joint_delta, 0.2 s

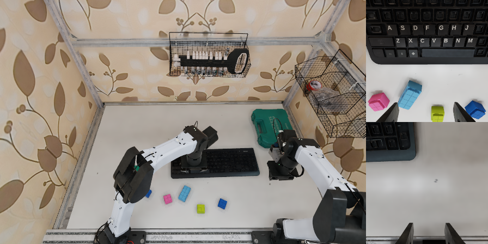R joints -5 79 57 -67 1 -4, 219 -326 103, -1 0 -100, -1 -100 0, 35. L joints -48 117 98 -72 0 -50, 259 18 102, -1 1 -100, 3 -100 -1, 60. Camera -123 52 905, 63 1 -78, 0 -100 -1

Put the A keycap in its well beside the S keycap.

done
